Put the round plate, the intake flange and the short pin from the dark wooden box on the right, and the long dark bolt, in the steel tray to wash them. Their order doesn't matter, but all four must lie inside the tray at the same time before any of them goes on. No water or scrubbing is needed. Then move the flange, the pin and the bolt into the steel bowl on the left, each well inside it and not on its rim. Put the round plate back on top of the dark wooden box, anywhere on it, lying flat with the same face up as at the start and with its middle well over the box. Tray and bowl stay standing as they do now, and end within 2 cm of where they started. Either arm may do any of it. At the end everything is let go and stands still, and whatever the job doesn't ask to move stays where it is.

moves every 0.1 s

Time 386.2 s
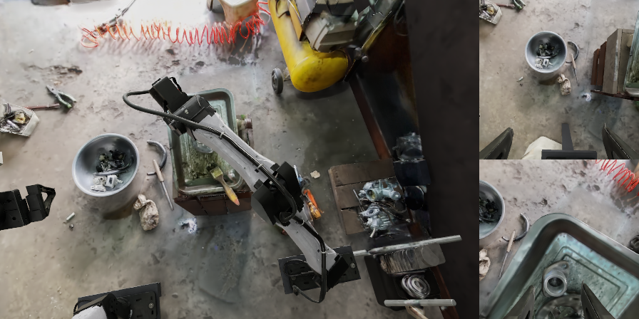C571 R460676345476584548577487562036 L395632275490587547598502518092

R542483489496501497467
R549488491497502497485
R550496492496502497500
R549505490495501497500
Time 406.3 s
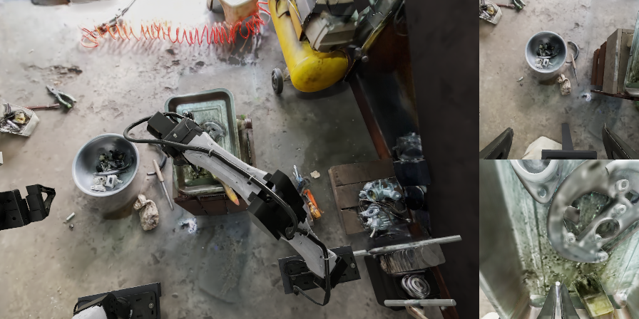C571 R468690318496597522599501511004 L395632275490587547598502518092

R499526501497500498497
R500525500497500498497
R500524500497500497497
R500522500497500497497
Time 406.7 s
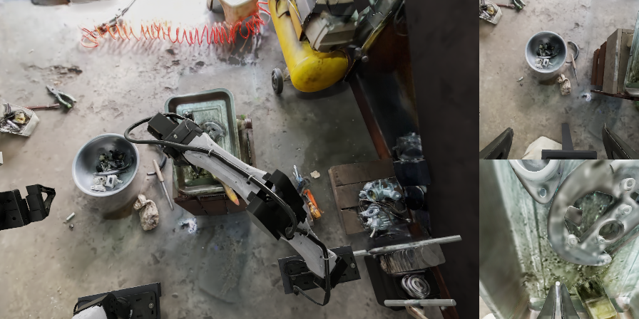C571 R468691318496597522599501511004 L395632275490587547598502518092

R499520500497500498497
R499520500497500498497
R499519500497500498497
R499516500498500498515
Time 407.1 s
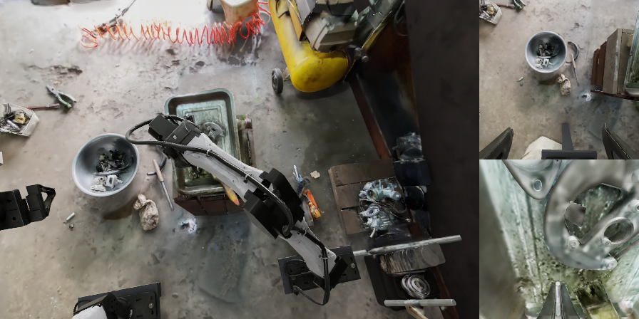C571 R469695317499598520599499511005 L395632275490587547598502518092

R498508501499500500515
R498500502500500501511
R498497502
R498497502
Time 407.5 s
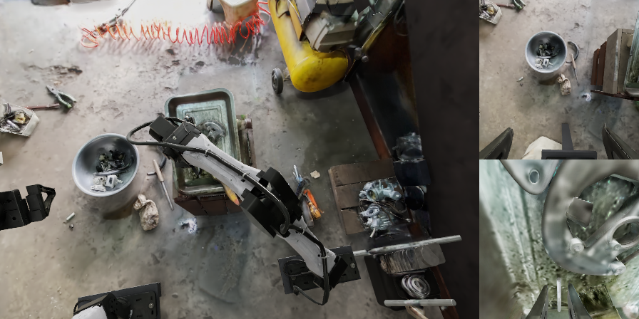C571 R468697317499598520599499511018 L395632275490587547598502518092

R498497502
R499499501
R501500501
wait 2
R498496502501500501500
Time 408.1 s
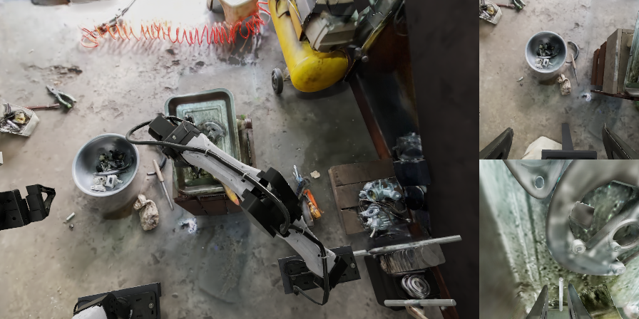C571 R468696318498598520599500511018 L395632275490587547598502518092

R495491505502500503500
R496482505502500503500
R499476503
R512463505
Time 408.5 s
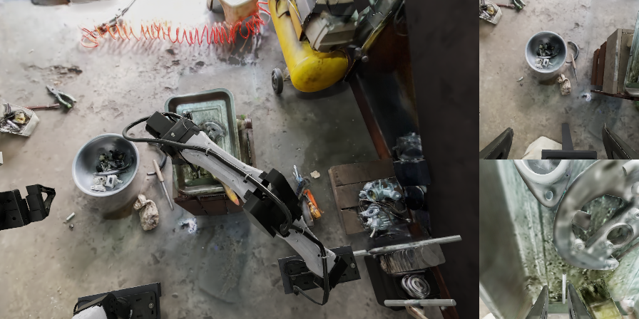C571 R467691318496598521599501511018 L395632275490587547598502518092

R523453509
R535446514502500504506
R544438521503501508506
R547440519504500508500
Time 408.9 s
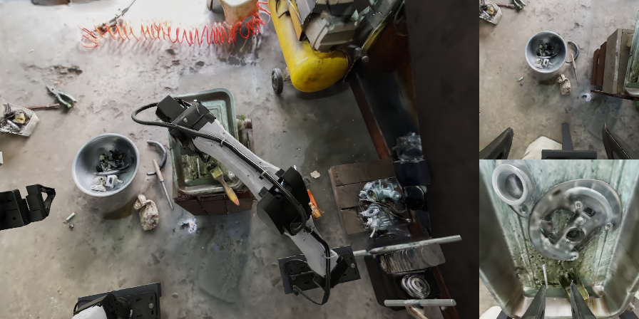C571 R477680323495598520600503508023 L395632275490587547598502518092

R545451513503499507500
R543468506501497504500
R542478505500497504500
R543485507500497504500
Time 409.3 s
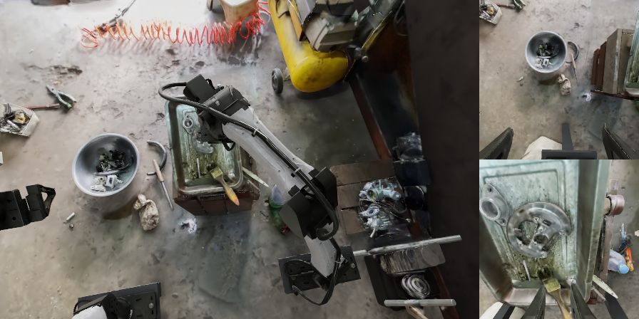C571 R490672327491598520600508506023 L395632275490587547598502518092

R544486509501497505500
R542495507501497505500
R539503505502497505500
R532514502501497505500
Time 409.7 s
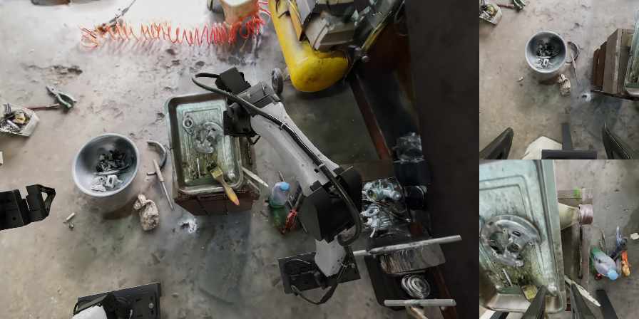C571 R503675332487597521599512505023 L395632275490587547598502518092

R528521499501497504500
R521526497500497504500
R517525495500497503500
R511513495501497503500
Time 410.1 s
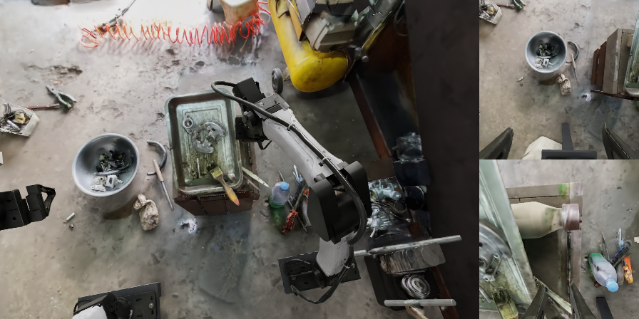C571 R508686333485597520599515505023 L395632275490587547598502518092

R508509495501497502500
R507508496502498502500
R507509496
R508509496
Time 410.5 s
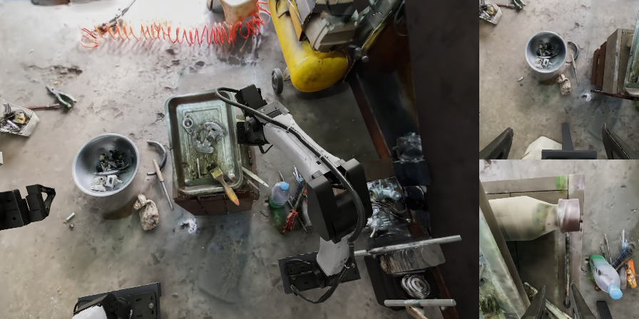C571 R509692333483596520599516506023 L395632275490587547598502518092

R508504497
R507504496
R507505496
R507506496
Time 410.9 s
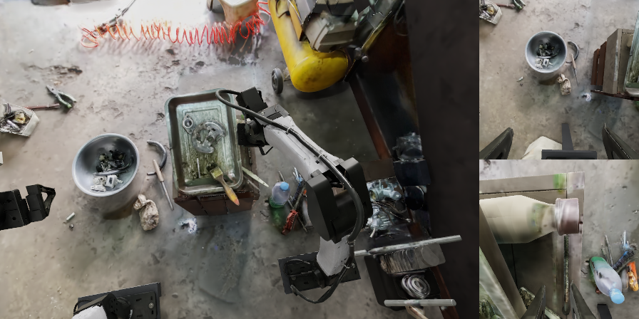C571 R509695333483596521598516506023 L395632275490587547598502518092

R507507496
R507508496
R507507496
R507506496
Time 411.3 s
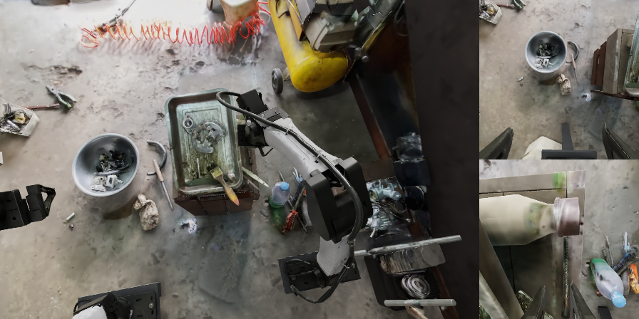C571 R509696333482596522598517506023 L395632275490587547598502518092

R507505496
R507504496
R507504495
R507504495
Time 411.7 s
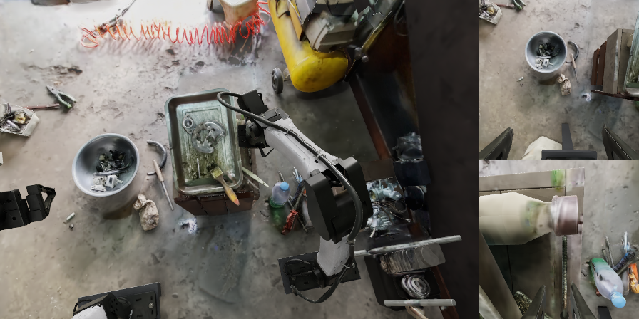C571 R510697332482596521598516506023 L395632275490587547598502518092

R505502497
R502498499
R501497500
R500496500
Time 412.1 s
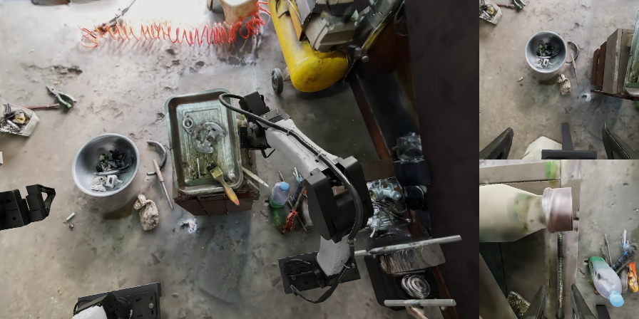C571 R511698332483596520598516507023 L395632275490587547598502518092

R500496500
R500495501
R500495501
R500495501
R500495501
R500496501
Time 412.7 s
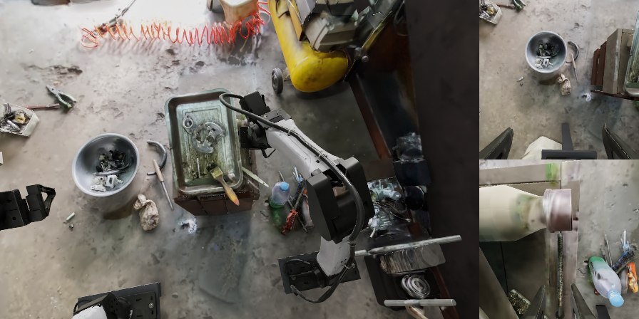C571 R511698332482596520598516507023 L395632275490587547598502518092

R500498500
hold
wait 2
R500506498
R499510497500501501500
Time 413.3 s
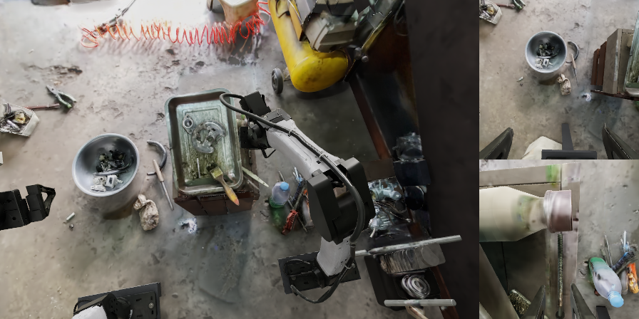C571 R511697332482596521598517507023 L395632275490587547598502518092

R500510497
R499510496
R499509497
R499510497
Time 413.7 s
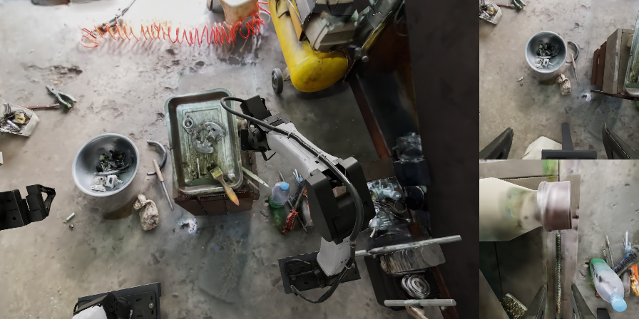C571 R511701331482596522598517507023 L395632275490587547598502518092

R499508497
R498508497
R498510497499502500500
R498510497
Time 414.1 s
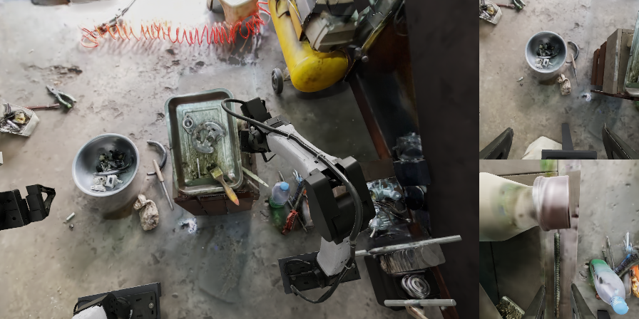C571 R511702331481596522598517507023 L395632275490587547598502518092

R498509497
R498508497
R498507498
R498507497
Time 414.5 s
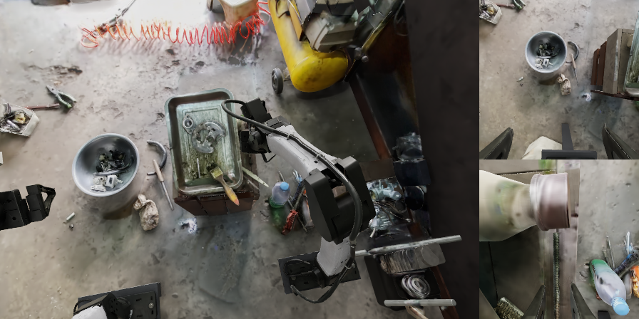C571 R511702331481596522598518507023 L395632275490587547598502518092

R498507497
R498507498
R499506498
R500506499
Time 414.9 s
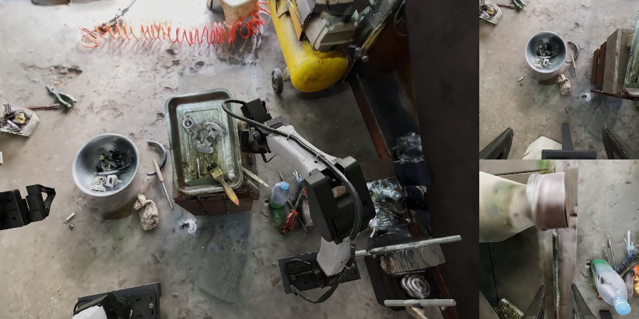C571 R511703331481596522598518506023 L395632275490587547598502518092

R500506498
R499506498
R500505498
R500505498
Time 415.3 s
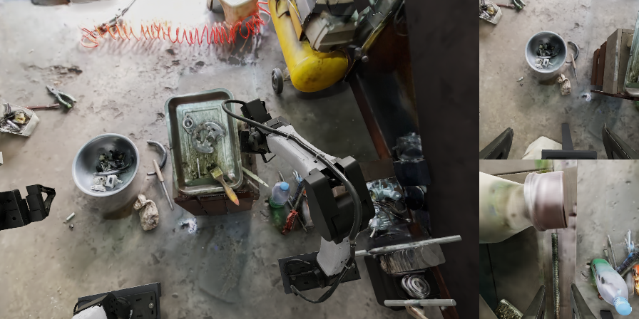C571 R511703331481596522598518505023 L395632275490587547598502518092

R499504498
R499502499
hold
hold
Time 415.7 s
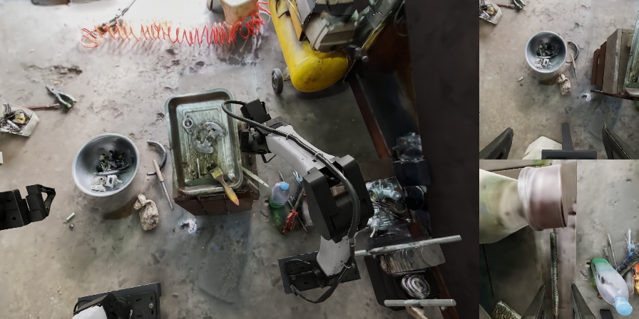C571 R511704330482596521598518505023 L395632275490587547598502518092

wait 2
R499502500
R500504500
R500504500
R500504499
R500504499499500499477
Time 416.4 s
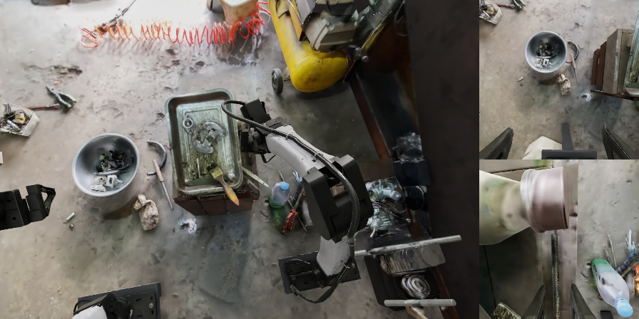C571 R511704331481596522598518505015 L395632275490587547598502518092

R501504498499500499477
R501503499500500500494
R501502499500500500495
R501503499500500499495
R501502499500500499495
R501503499
R501502499
R501502499
R501502499
R501502499
R501502499
R501502499
R501502499
R502495495
R502488492
R502472492
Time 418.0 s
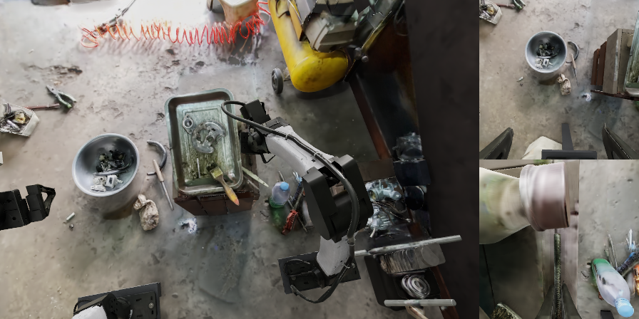C571 R511704329482596520598517505006 L395632275490587547598502518092

R500456493
R495433500506500500495
R488415510512500502495
R488425516514501503495
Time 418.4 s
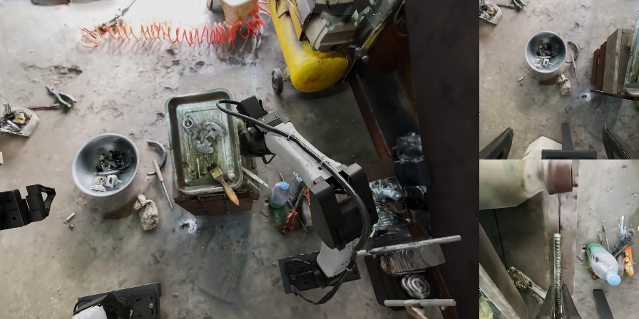C571 R512696324486598513599513506006 L395632275490587547598502518092

R484424514515501503495
R483425507513501500495
R473424503513501500495
R465424505516501501495
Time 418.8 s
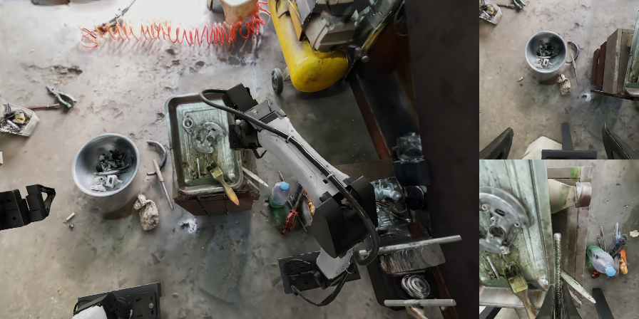C571 R503676324487597521599511510006 L395632275490587547598502518092

R464440503515503501495
R465457502513503500495
R467477501510504498495
R467489501509504497495
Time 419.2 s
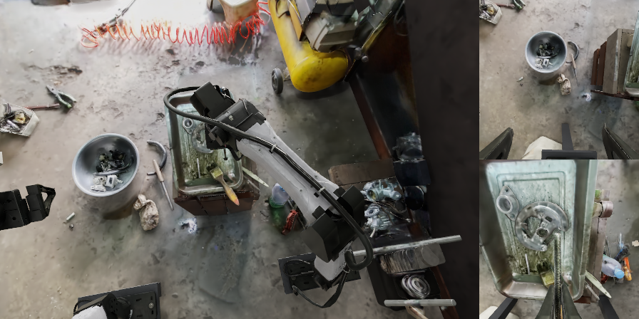C571 R491666322487594531599510513006 L395632275490587547598502518092

R468497501509504498495
R468499501509504498495
R469502503510505499495
R469504505510504500495
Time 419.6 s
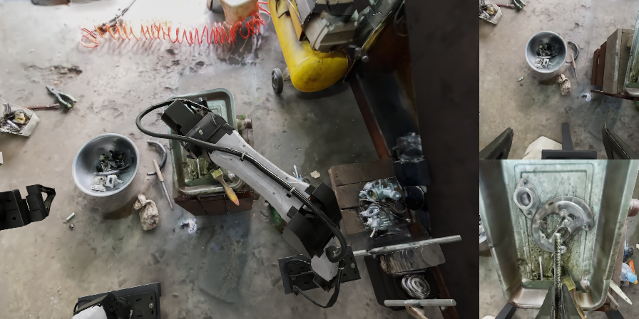C571 R479671320491593535599505513006 L395632275490587547598502518092

R472508505510504500495
R473509506509504500495
R475512505509504500495
R476514505509504500495
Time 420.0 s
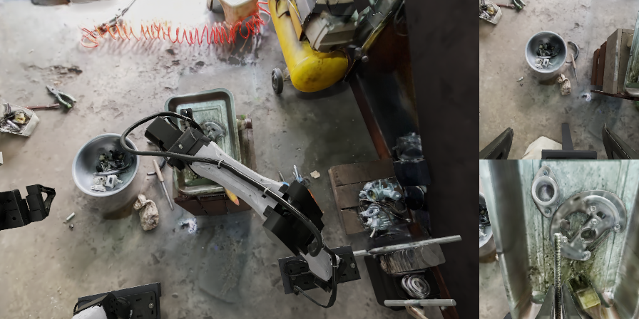C571 R468681318493591540599502513006 L395632275490587547598502518092

R479516505508503500495
R484518505507503499495
R491512505506503499495
R496512505505503499495
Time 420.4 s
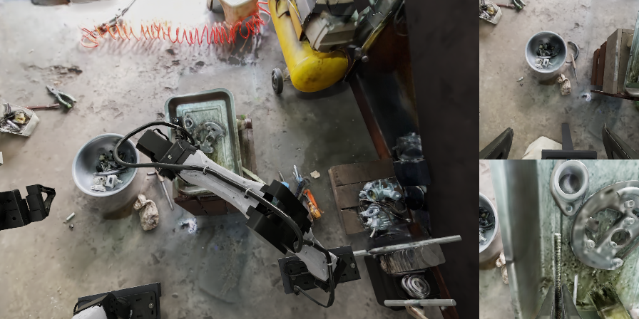C571 R462689318493589544599501513006 L395632275490587547598502518092

R499511505504503499495
R499512505503503499495
R500512504503502498495
R500507503503502499495
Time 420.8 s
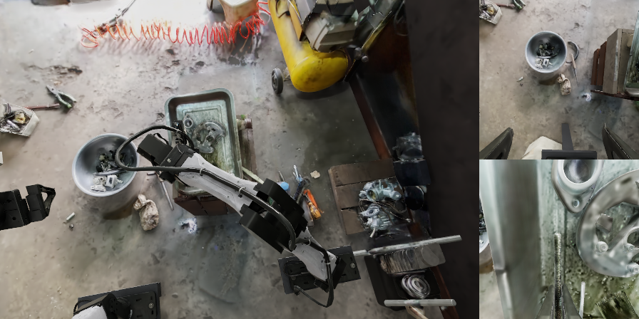C571 R461694318493589545599501512006 L395632275490587547598502518092

R501504503503502499495
R501502504503502500495
R502503504502502500495
R502505504
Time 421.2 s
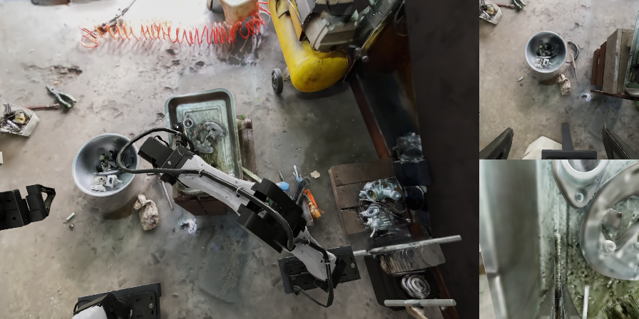C571 R461696318493589546599501512006 L395632275490587547598502518092

R502505504
R502503504
R502500504
R502498504
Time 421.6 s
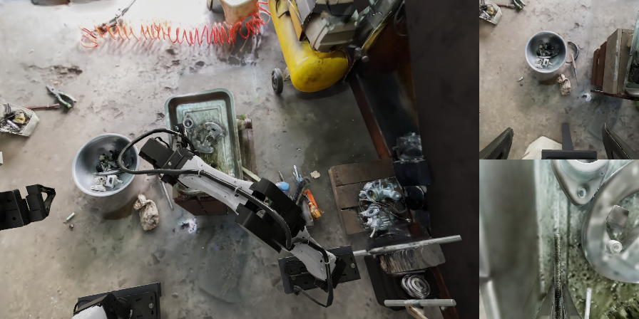C571 R461698318494589546599501512006 L395632275490587547598502518092

R502498504
R502498504
R502498504
R502499504
R502498504502501499514
R502498503502501499514
R502499503502501499511
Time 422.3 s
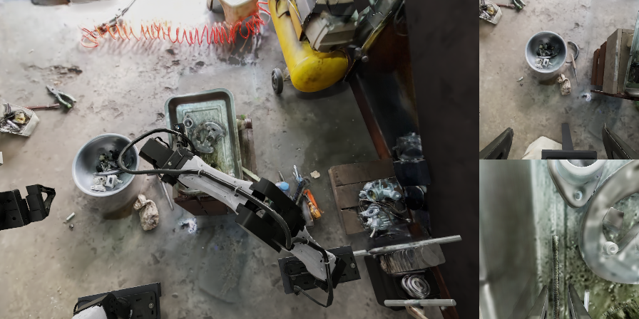C571 R461698319495588547599500511018 L395632275490587547598502518092

R500499502
hold
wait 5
R496492502501500502500
R492485504502500504500
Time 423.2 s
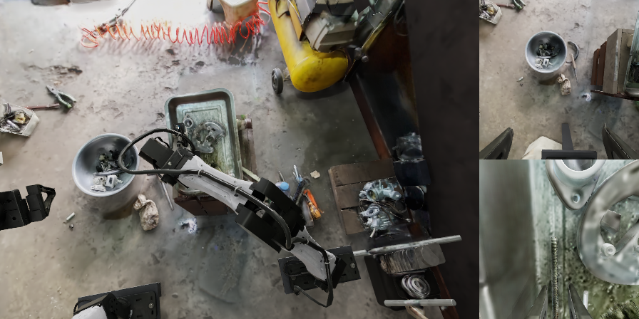C571 R461698319495588548599500511019 L395632275490587547598502518092

R492476504502500504500
R493468503501500504500
R500464505500505505500
R505461508500511507500
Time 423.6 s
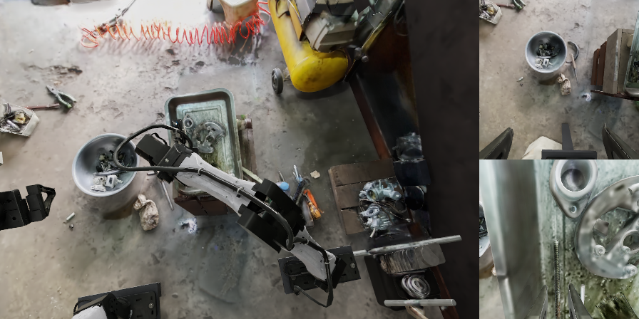C571 R461692319496588547600500509019 L395632275490587547598502518092

R509466512500517509500
R510470514500521510500
R514477517500525510535
R516484518500527510535
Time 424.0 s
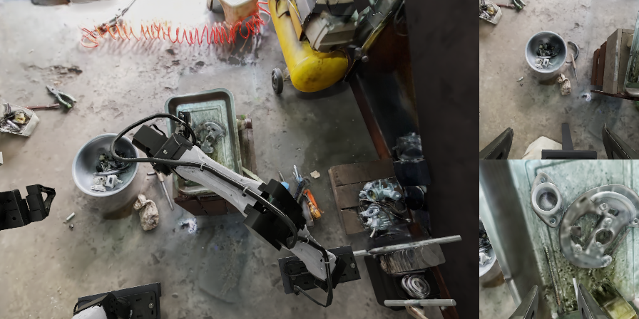C571 R463685321499588547600505493038 L395632275490587547598502518092

R517492517499527510516
R517496516498527509500
R518496517499527509500
R517496517499527510500
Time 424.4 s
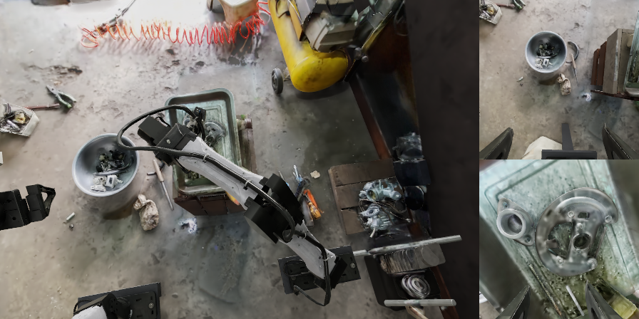C571 R468685324506590544594510467053 L395632275490587547598502518092

R519497517499523508500
R518498517500518507500
R517498515500514506500
R514499511499510505500
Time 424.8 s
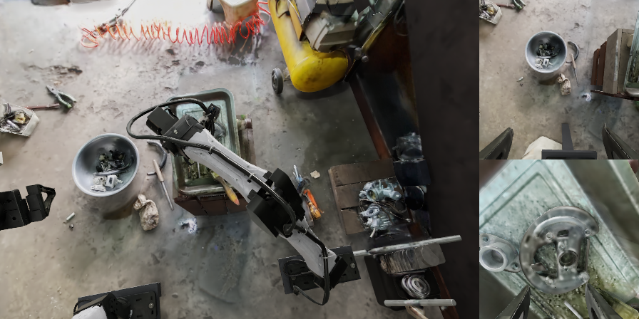C571 R474686329510590542584515448053 L395632275490587547598502518092

R512500508499506504500
R511501506499504503500
R512500504498502502500
R511497505
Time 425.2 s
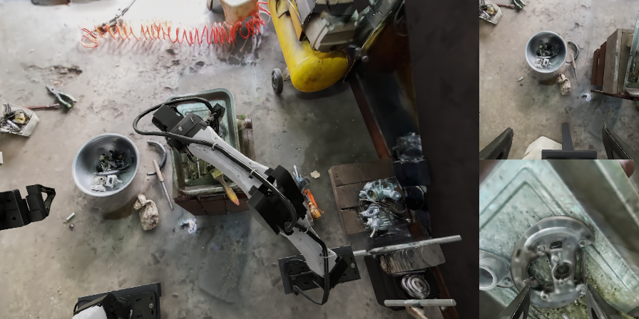C571 R476688331511590542582516445053 L395632275490587547598502518092

R511495505
R510493504
R508491503
R505487502
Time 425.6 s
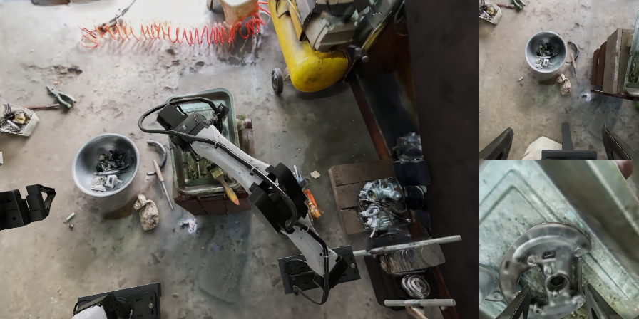C571 R479691332512591541581515443053 L395632275490587547598502518092

R503485501501499503500
R503485501501499503500
R503485501501499503500
R503484502501499503500
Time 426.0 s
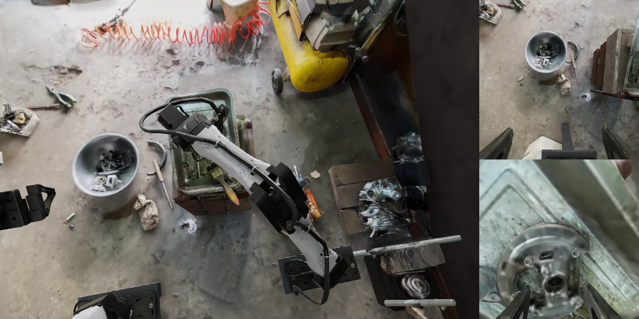C571 R479691332512591540581514443053 L395632275490587547598502518092

R501484502
R500490501
R499498499
R500502499
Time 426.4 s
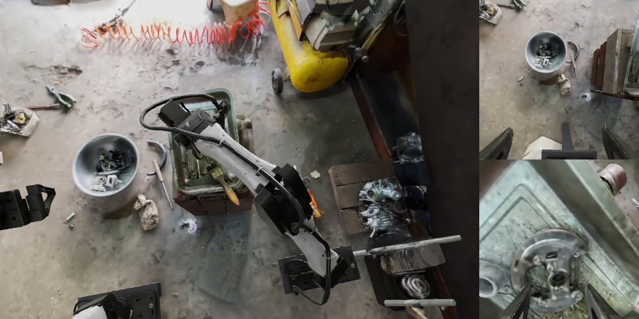C571 R479687332509591541581518444053 L395632275490587547598502518092

R500502499
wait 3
R500504500500498499500
R501507501500496499500
R501508501500495498500
R502505501500495498500
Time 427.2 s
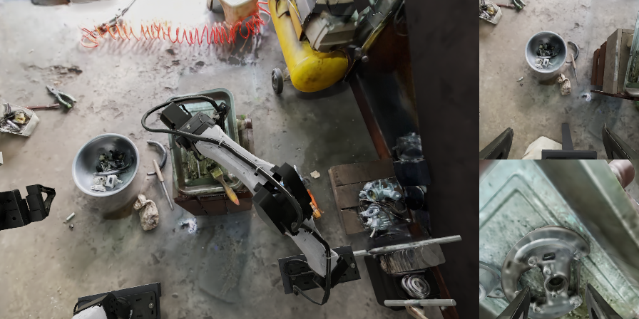C571 R479690332509591541583516447053 L395632275490587547598502518092

R501502502500496499500
R502501502
R502499502
R501498502
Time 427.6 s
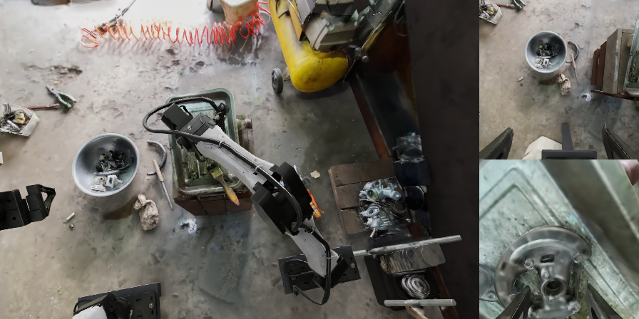C571 R480692332509591541585514449053 L395632275490587547598502518092

R501497502
R500496502
R500496502
R500496502
R500497501
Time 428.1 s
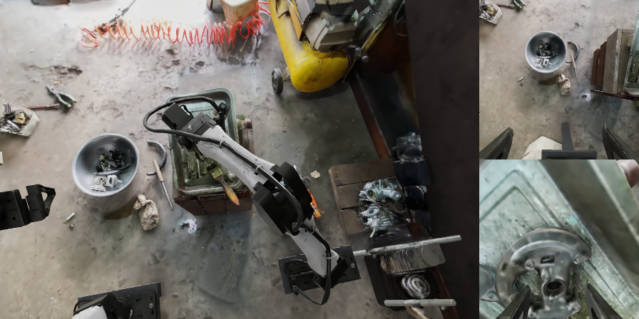C571 R480691333509591541585515449053 L395632275490587547598502518092

R500498501
hold
hold
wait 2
R500503500
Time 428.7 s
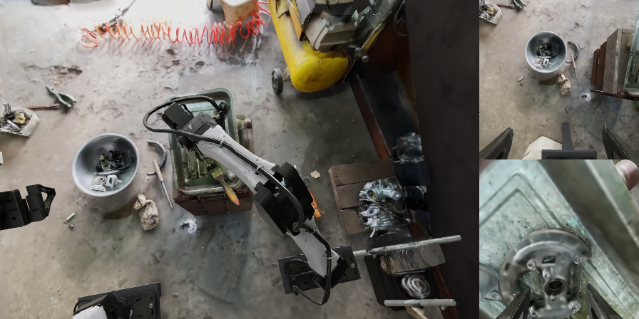C571 R480691333508591541585515449053 L395632275490587547598502518092

R500506500
R500509499
R501510499
R501509499
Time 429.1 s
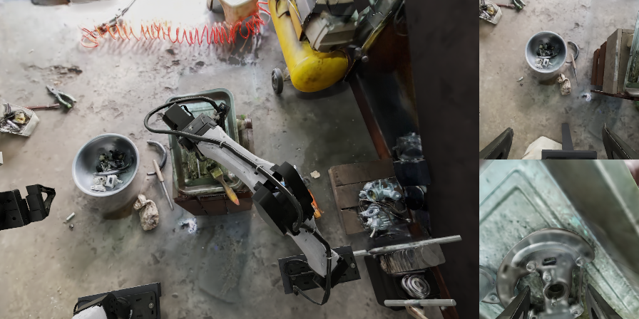C571 R480692333508590542585517449053 L395632275490587547598502518092

R501508499
R501507499
R501507499
R502507499
